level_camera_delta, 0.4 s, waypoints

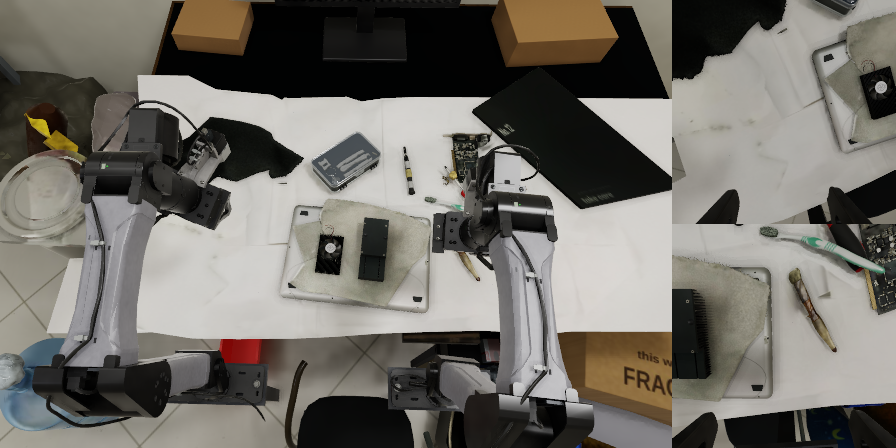R 229 700 284, 3 97 25, 99 0 -11, 86. L -228 644 332, 16 93 32, 91 -1 -41, 60. Camera 899, -1 91 41, 100 1 0

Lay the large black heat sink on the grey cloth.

done
